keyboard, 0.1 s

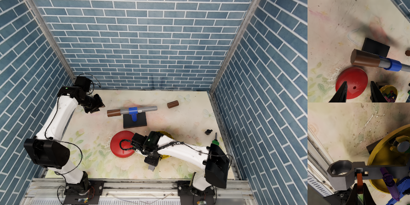R 16 780 233, 5 100 5, 35 -7 94, 8. L -303 661 488, 22 91 36, 82 -37 44, 35. Camera 899, 1 78 63, 100 -2 0

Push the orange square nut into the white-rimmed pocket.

R> x8
